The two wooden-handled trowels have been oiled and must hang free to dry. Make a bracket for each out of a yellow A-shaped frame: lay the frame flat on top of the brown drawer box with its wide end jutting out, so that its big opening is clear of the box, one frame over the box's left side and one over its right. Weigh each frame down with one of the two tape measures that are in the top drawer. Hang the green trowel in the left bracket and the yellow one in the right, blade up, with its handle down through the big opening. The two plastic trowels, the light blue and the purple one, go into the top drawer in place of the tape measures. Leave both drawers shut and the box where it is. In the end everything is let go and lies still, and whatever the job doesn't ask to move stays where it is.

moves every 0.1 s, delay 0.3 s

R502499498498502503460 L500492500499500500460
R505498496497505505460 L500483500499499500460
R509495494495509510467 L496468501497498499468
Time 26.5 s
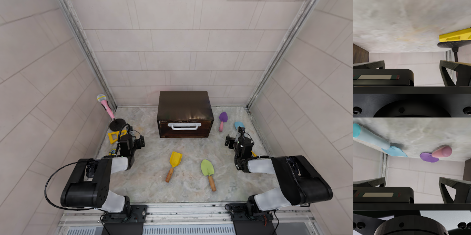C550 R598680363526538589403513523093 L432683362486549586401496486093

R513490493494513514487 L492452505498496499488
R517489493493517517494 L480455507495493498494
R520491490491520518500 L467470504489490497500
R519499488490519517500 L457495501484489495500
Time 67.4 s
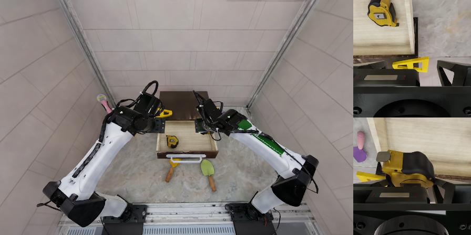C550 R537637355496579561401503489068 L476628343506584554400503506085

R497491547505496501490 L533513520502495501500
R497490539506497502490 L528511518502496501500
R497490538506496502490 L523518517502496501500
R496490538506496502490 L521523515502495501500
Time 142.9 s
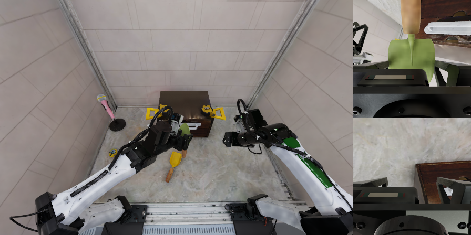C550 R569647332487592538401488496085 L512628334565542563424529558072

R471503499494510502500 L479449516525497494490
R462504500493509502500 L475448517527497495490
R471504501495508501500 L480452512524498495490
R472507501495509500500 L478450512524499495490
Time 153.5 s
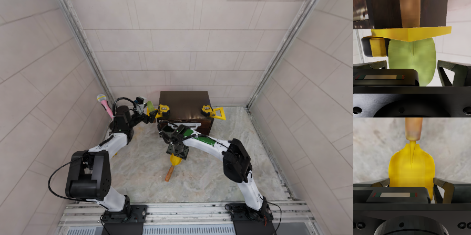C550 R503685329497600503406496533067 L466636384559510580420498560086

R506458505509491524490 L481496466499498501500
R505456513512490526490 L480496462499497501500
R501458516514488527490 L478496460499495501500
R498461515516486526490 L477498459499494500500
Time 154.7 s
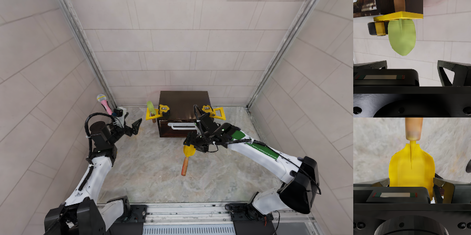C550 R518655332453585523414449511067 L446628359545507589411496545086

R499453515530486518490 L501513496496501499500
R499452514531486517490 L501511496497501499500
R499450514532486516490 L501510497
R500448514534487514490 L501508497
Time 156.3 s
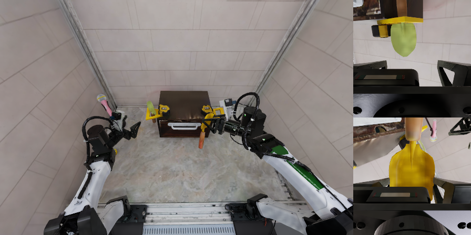C550 R535617348421523556440454434067 L446630356544510589411498545086

R513457506529492499490
R516457508527492499490
R523454513528493499490
R527455514526494498490
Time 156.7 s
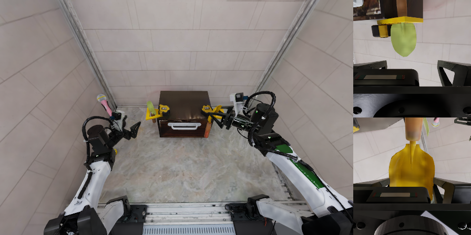C550 R542608352420509559441474423067 L446630356544510589411498545086

R525458513524493497490
R526460512523492497490
R516469506519492497490
R515476510516493497490
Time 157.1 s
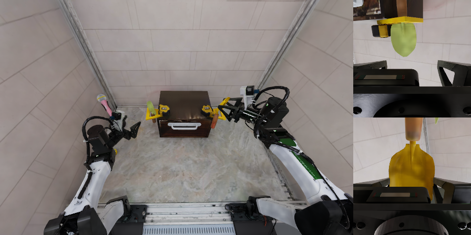C550 R552600359420502560441484421067 L446630356544510589411498545086

R515480515514493496490
R517481518513494496490
R514491524511496497490
R505499524509495497490
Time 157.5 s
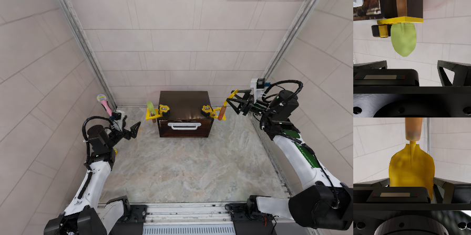C550 R560595364418497558443493418067 L446630356544510589411498545086

R499500519508495497490
R498500517508496497490
R497498513508497497490
R497497513509497497490
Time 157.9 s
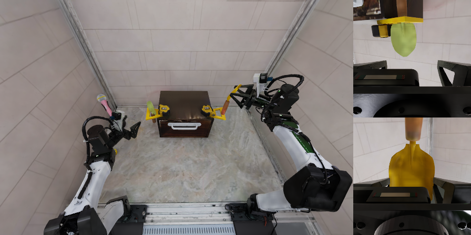C550 R565596373417497556444494418067 L446630356544510589411498545086

R496498512508497497490
R496498510507497497490
R496497508507497498490
R496496507507497498490
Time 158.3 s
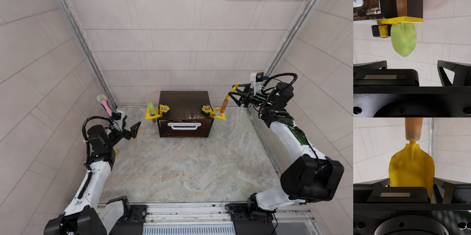C550 R566599379417498556444494417067 L446630356544510589411498545086

R496497507507497498490
R496498508507497498490
R495497507507497498490
R495495505507497498490
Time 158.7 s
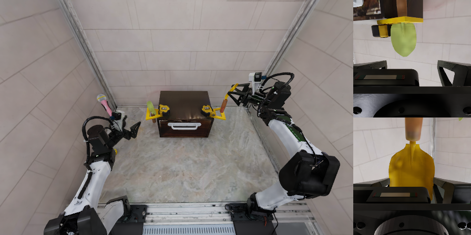C550 R566601382417499556444494417067 L446630356544510589411498545086

R495493502507497498490
R495492501507497498490
R495493500507497498490
R495493500507497498490
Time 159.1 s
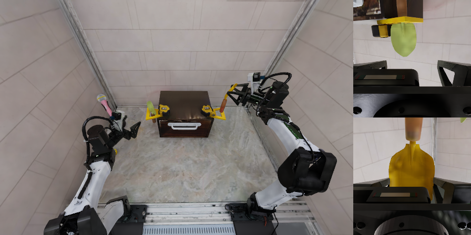C550 R567602383417500556444494417067 L446630356544510589411498545086

R495494500506497499490
R495494500506497499490
R495495500505498499490
R496496499504498499490
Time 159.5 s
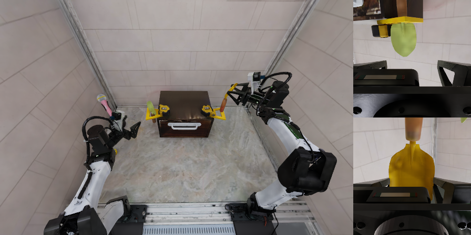C550 R567601383417499556444495417067 L446630356544510589411498545086

R497496499
R499498499
hold
hold
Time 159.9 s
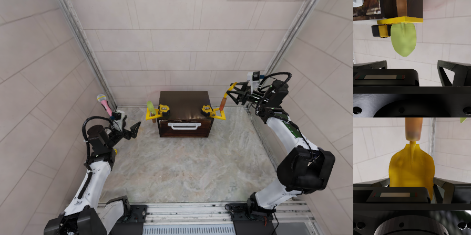C550 R566600384416498554446499416067 L446630356544510589411498545086

R500502501
R500502501
R500502501
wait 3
R500505501
R500509502500501501490
R500513503501501501490
R500517504
R500518505501501501490
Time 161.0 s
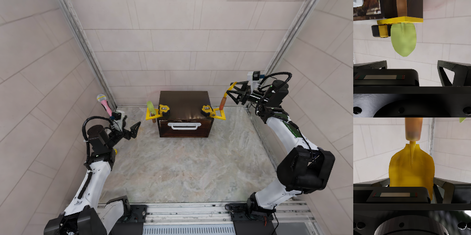C550 R565600383416497554446501416067 L446630356544510589411498545086

R501517505
R501517504
R501518502
R501521502499502502490
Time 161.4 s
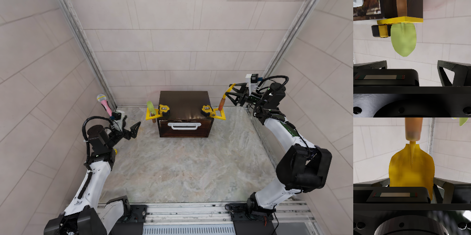C550 R565603384415496553447503415067 L446630356544510589411498545086

R501522501498502502490
R501525502498502502490
R502526502498502502490
R502529502499502502490
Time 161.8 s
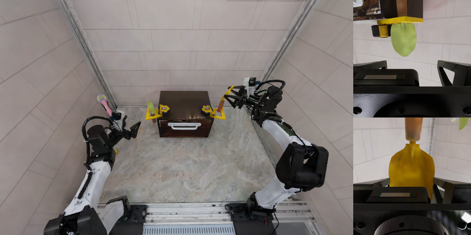C550 R565608384415495553447505415067 L446630356544510589411498545086

R502532502
R502534502
R502533501
R502522500
